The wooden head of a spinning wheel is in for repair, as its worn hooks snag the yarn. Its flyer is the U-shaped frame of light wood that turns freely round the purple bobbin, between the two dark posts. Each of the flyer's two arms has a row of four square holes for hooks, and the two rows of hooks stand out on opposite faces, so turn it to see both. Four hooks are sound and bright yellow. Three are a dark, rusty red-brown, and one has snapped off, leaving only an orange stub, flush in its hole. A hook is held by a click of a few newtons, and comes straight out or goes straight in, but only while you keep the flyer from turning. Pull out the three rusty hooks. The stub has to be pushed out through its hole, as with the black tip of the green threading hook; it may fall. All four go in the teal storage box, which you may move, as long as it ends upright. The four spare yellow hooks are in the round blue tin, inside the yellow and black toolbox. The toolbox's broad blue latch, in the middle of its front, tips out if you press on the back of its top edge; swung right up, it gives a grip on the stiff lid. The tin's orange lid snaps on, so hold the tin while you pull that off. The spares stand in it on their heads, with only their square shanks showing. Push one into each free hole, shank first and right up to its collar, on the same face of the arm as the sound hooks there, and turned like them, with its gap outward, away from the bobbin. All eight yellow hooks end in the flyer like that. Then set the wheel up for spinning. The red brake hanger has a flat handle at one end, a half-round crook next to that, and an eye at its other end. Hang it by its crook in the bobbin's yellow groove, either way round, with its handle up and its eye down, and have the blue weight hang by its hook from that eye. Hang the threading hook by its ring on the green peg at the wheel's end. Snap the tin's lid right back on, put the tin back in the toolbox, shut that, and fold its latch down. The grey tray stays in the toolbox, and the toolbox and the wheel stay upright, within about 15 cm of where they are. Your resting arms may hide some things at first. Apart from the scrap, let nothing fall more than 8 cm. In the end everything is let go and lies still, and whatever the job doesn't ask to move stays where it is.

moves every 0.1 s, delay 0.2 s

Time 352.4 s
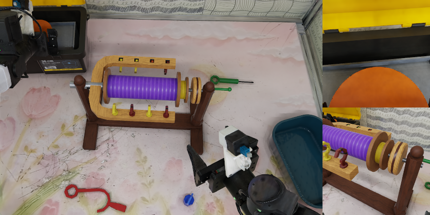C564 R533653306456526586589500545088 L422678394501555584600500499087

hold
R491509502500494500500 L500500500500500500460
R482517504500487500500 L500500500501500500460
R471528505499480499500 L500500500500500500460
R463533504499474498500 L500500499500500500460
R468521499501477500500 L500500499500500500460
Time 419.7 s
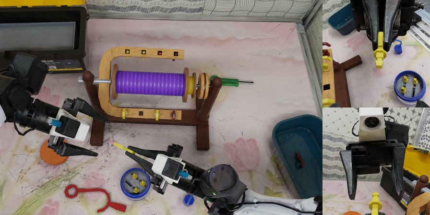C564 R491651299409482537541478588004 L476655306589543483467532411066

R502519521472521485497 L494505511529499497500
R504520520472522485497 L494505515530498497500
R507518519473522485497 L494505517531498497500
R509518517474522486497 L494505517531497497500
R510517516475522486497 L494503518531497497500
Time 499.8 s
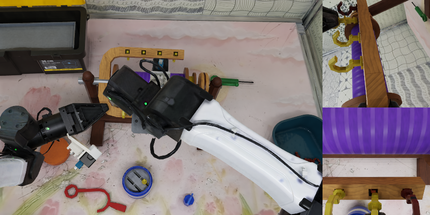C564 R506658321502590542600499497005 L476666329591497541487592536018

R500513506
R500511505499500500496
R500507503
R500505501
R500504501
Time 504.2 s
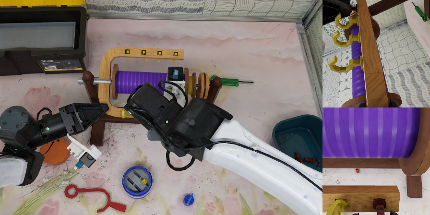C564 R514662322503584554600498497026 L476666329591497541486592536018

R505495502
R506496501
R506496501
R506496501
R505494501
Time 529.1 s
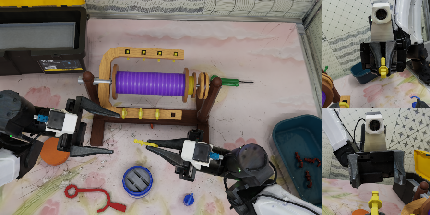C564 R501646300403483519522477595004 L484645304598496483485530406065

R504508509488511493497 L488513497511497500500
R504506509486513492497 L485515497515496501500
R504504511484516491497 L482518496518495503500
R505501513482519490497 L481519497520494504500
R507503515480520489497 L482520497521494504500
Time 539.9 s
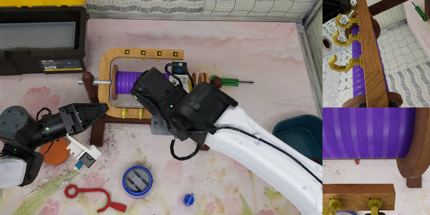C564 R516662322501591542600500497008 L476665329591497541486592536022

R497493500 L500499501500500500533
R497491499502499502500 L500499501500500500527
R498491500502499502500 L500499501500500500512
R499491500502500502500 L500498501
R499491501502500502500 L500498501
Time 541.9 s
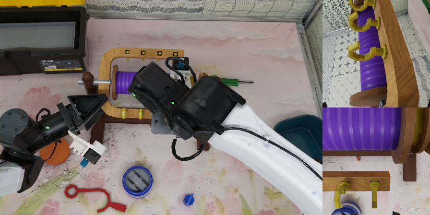C564 R515653319501591542600500497030 L476660330586496552490596524087

R519509475512490501500 L497497505482485493500
R510508486514490503500 L495500507484486494500
R500510498514491504500 L495503508485488495500
R497516500512492502500 L496502507487489496500
R495514502510493502500 L497498505491491497500
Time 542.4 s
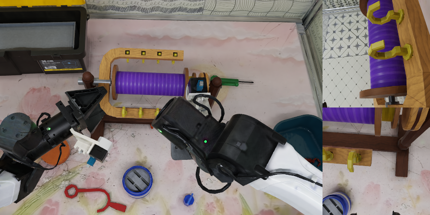C564 R523653309494585552600502507030 L477656331577498563496600509087

R493510503509494503500 L497494503495494498500
R493509504509495503500 L498492503497496498500
R493511503508495502500 L499491502498497499500
R494511502507495502500 L500489500
R494511502507495502500 L500487499
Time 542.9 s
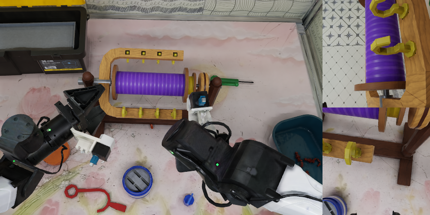C564 R524658308488579560599503515030 L476656331572503569498600498087

R494511502507495502500 L501486499
R494511502507495502500 L501486499
R493514503508494502500 L502484500
R493518503510492502500 L502482500
R492521503511491503500 L502480501
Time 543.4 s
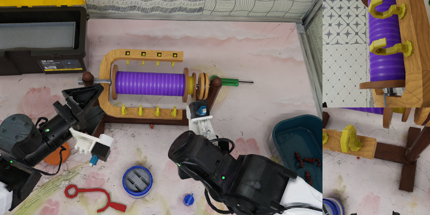C564 R524662307484575564598504521030 L475654330571504570497600497087

R491520503512491504500 L501480501502500498500
R487519506513491505500 L501479501502500498500
R484520508513491505500 L501480501503500498500
R483521509513490505500 L500480501503500498500
R482520510514490506500 L500480501503500498500
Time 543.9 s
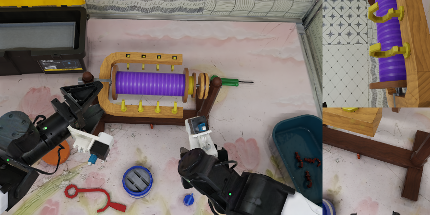C564 R525672307476568570595502530030 L475650329571505570497600496087

R480519513513491507500 L494482494503500498500
R478519515512491508500 L487484488503499498500
R475519517512491508500 L482488484503499498500
R476522517511491507500 L479496482
R476518518509492507500 L482512486495500501500
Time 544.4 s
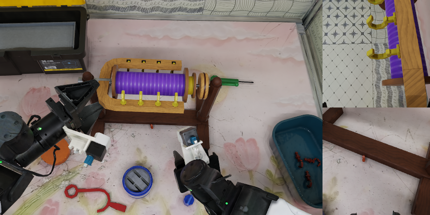C564 R521683309468559575592498540030 L473645327571502570498600498087

R476513520508494508500 L486522490489499503500
R477509522508495509500 L488526492486499504500
R479511520507495508500 L488527493484498504500
R481512519505495507500 L489526496484498504500
R482511518504496507500 L491525498484498504500
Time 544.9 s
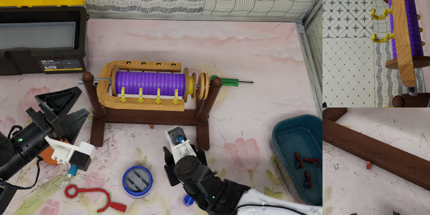C564 R515694316464554576590496544030 L466645322568505573498600495087

R482510519504496506500 L492522500485497504500
R481508520504497507500 L491516500486497503500
R483500516504497507500 L488517501483495504500
R487495510504497506500 L484521502480493505500
R491493504503497506500 L482526501477491506500
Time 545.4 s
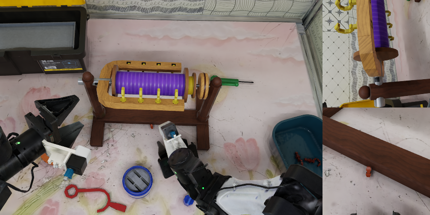C564 R512702323463553577589497545030 L462654320565523572493597476087

R493495502502497504500 L480532501474491507500
R495498501501498503500 L480536500472490507500
R495499501501498503500 L479537500472490507500
R496500501501498503500 L480535498473491507500
R498501501 L479534498473491507500
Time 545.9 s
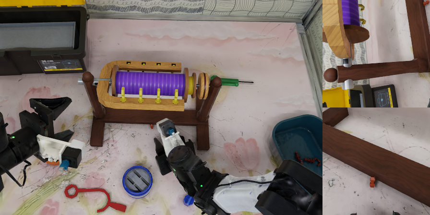C564 R509701324460549577588499547030 L456662321556546569490586450087

L480531497474491507500
R500502499 L480531497474491507500
R501503498 L480531496474491507500
R502504498 L479531496474490507500
R502503498 L479530495474490507500
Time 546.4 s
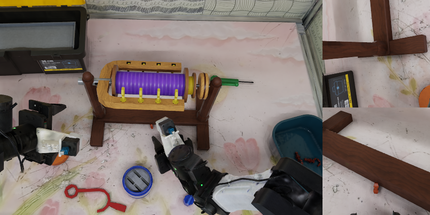C564 R508700325457547577588501548030 L449674320543572555491564424087

R502503498 L480530494474491507500
R502503498 L480530494473491507500
R502503498 L480530494474491507500
R501502499 L485521494481494505500
L486519493483494505500
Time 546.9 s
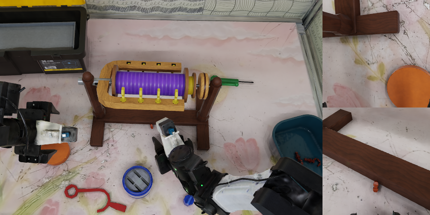C564 R509701325457547577588501548030 L442685320531589533496536407087

L487516493484495504500
L487517495483494504500
L490515495486496503500
L492512494488496503500
L493510494489497502500
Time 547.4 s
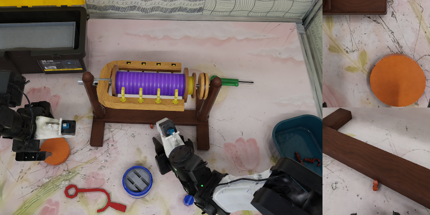C564 R509701325458548577588500548030 L437691319524596517502517401087

L492511495489497502500
L492512495489497502500
L492512494489497503500
L493510494489497502500
L494508495491497502500
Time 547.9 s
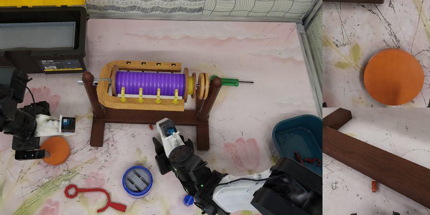C564 R509701325458548577588500548030 L435694319521597508505508400087

L495506495493498501500
L497504494495499500500
L497504494495499500500
L498504495495499500500
L498504495495500500500
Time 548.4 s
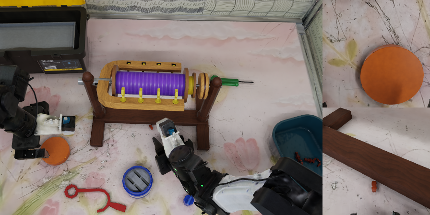C564 R509701325458548577588500548030 L434696319520598504507503400087

L498503496496500500500
L499502497
L500501498
hold
hold
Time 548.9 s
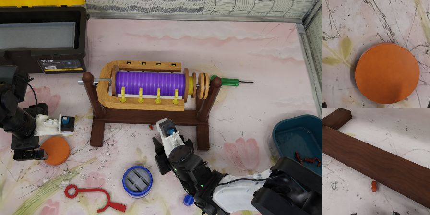C564 R509701325458548577588500548030 L434697318519598501508499400087

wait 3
R496505507500500500494
R492510514500500500494
R491506514
R487499517502500503500
R485494516504499505500
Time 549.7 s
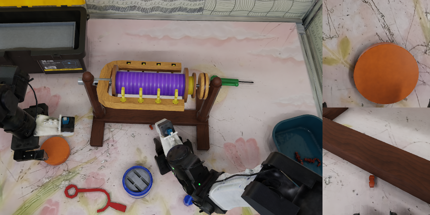C564 R509706326460552576588498547025 L434697318519598500508499400087

R485496516503498505500
R488498514503498504500
R489496512503498504500
R488496511503498504500
R490497509502498503500
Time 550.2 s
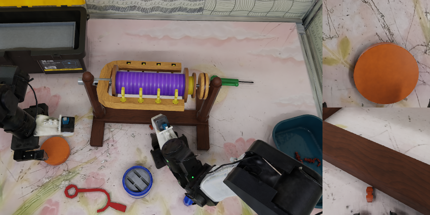C564 R506708330461551577589498546025 L434697318519598500507499400087

R492500508501498502500
R493502507
R493504506
R495504504
R497504502
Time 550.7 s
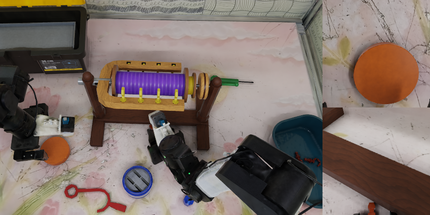C564 R504708334460548578589499546025 L434697318519598500507499400087

R498504501
R498504501
R498504501
R498504501
R499504501
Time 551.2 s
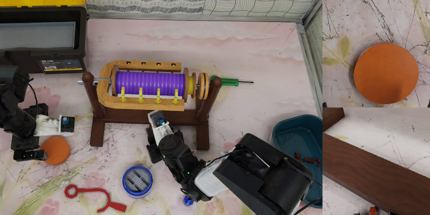C564 R503708334459547578588500547024 L434697318519598500507499400087

R499504501
R499504501
R499504501
R499504501
R499504501
R499504501
R499504501499499500476
R499504501499499500476
R501504500499500499492
R501504499
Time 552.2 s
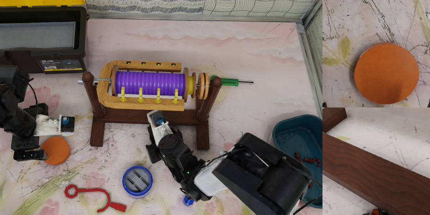C564 R503708334458547578588500547007 L434697318519598500507499400087

R501504499
R501504499
R501504499
R501504499
R504494492
R508485485
R518474467
R526462454
R527458456501501502496
R527461467501502504496
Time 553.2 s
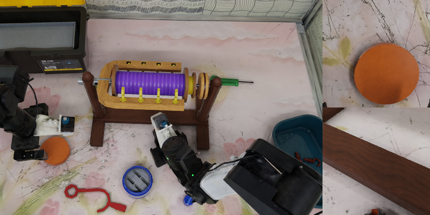C564 R507707329460552575588498548005 L434697318519598500507499400087

R532472474499504502496
R525485480498504501496
R529490484496504500496
R535493487495504499496
R543491487493504499496
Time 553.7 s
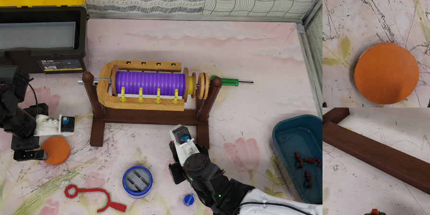C564 R518694316459552575588499548005 L434697318519598500507499400087

R533491490495502500496
R532496488493500499496
R533500485492499497496
R540496486492500497496
R528494487494498499496
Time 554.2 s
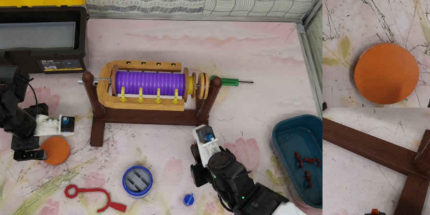C564 R533691314466559573591501542005 L434697318519598500507499400087

R526494487494497498496
R526489489494496499496
R533484491495497499496
R523482493498496500496
R520484493498494500496
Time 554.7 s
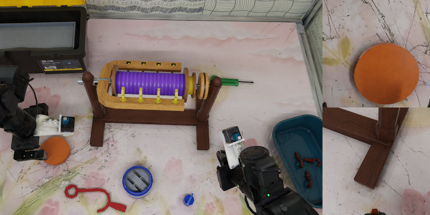C564 R550692310474570567593501536005 L434697318519598500507499400087

R521485494497493500496
R531483497496495499496
R520483499499493499496
R518484501499491499496
R521484503499491499496
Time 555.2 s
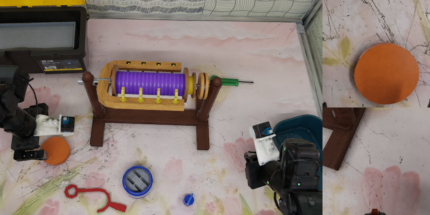C564 R567689309480577561596502529005 L434697318519598500507499400087

R531482507499494498496
R522483507501493498496
R521483508501492497496
R526483509500494496496
R535480513500496495496
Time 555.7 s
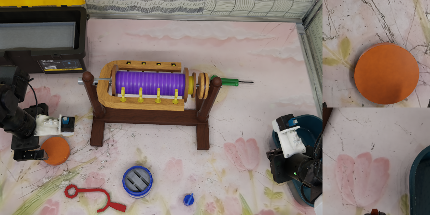C564 R579687309480584551596505529005 L434697318519598500507499400087

R527483511501496496496
R526485509500496496496
R529484509499497495496
R537484511497498495496
R530487509498498495496
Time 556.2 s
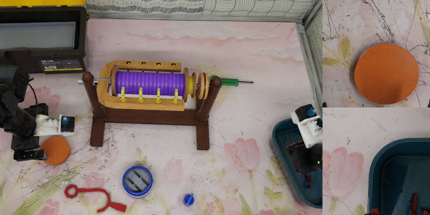C564 R592684312482588545596505529005 L434697318519598500507499400087

R527499507498498494496
R526511505497499494496
R525513506498499495496
R519518507500499495496
R513518509504499494496
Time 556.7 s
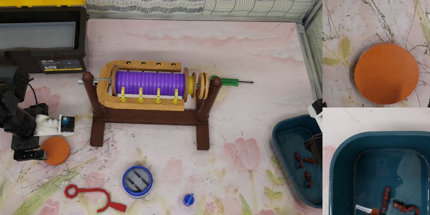C564 R604686314484592537596506528005 L434697318519598500507499400087

R508520508505499494496
R505516506505499495496
R505513507505499495496
R505510508505499495496
R504511507505499496496
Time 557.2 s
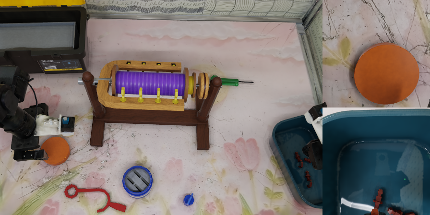C564 R607695314485593534596505528005 L434697318519598500507499400087

R503510506504499496496
R503507506504499496496
R503506506504499497496
R502506506504499497496
R501507505504499497496
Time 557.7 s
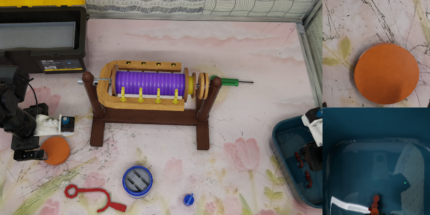C564 R607700315486592535596504528005 L434697318519598500507499400087

R501505505504499497496
R501501505504499497496
R502499506504499497496
R501498505503499498496
R500498504503499498496
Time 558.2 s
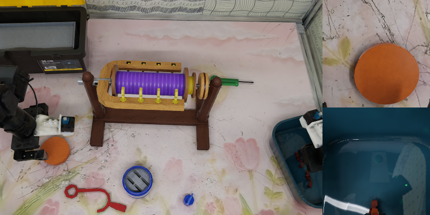C564 R608703315486592536596503528005 L434697318519598500507499400087

R500497504503499498496
R500497504503499498496
R500497504503499498496
R500496503502500498496
R500496502
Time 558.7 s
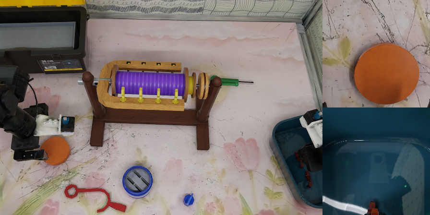C564 R608704315487592536596502529005 L434697318519598500507499400087

R500496502
R500497501
hold
hold
hold
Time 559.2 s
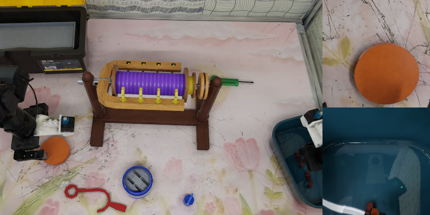C564 R609703316489592538596500529005 L434697318519598500507499400087

L502509496
L503517494
L503520492
L503520493
L504517497
L505516497
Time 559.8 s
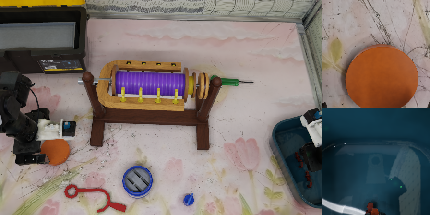C564 R608703316489592538596500528005 L434701316519598500507498400087

L504514497
L504513498
L503512498
L503512498
L503512498
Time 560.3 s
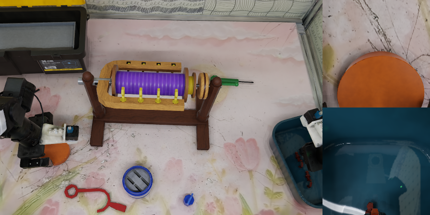C564 R608703316489592538596500528005 L435706316520598501507499400087

L503511497
L503508497
L502505496
L502504497
L501504496
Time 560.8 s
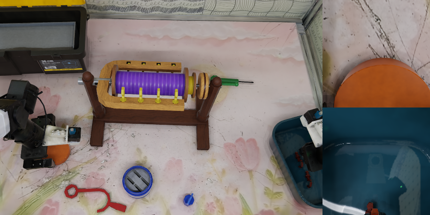C564 R608703316489592538596500528005 L435708316520598501507500400087

L501504496
L501503496
L500502497
hold
hold
